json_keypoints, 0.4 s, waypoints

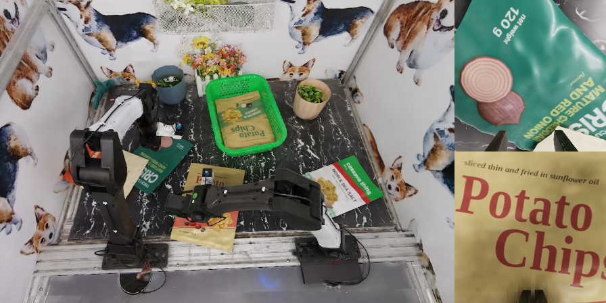R 163 70 33, 46 -6 -88, -7 -100 4, 6. L 374 265 85, 1 0 -100, -100 -7 -1, 40. Camera -133 23 868, 51 -2 -86, -4 -100 0
{"right": {"points": [107.2, 78.0, 139.1, 163.6, 83.5, 32.5, 161.9, 57.1, 33.5]}, "left": {"points": [373.3, 264.8, 204.7, 344.4, 262.5, 84.5, 404.6, 267.0, 85.0]}}

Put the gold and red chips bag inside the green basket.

{"right": {"points": [102.9, 74.8, 153.6, 159.2, 80.2, 47.2, 157.2, 58.2, 47.3]}, "left": {"points": [373.1, 264.9, 204.8, 344.1, 262.7, 84.5, 404.4, 267.2, 85.1]}}
